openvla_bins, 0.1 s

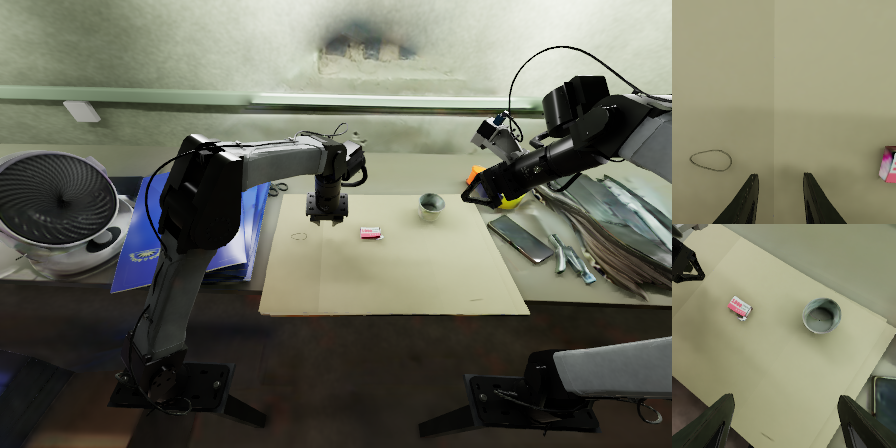R 294 -70 534, -36 21 91, 83 -38 41, 79. L -26 -5 704, -5 52 85, 100 2 5, 35. Camera 582, 0 -67 -75

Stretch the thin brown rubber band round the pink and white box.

122 129 134 128 120 121 211 118 128 128 121 129 128 82
